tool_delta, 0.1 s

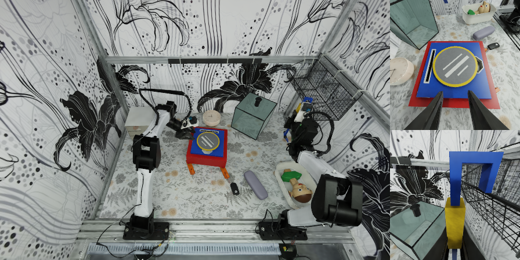R 493 594 592, 31 1 95, 95 -4 -31, 18. L -19 744 575, 76 65 -8, -12 2 -99, 42. Camera 901, -1 77 63, 100 1 0

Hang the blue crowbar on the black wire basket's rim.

R506517508503502503485 L500500500500500500498
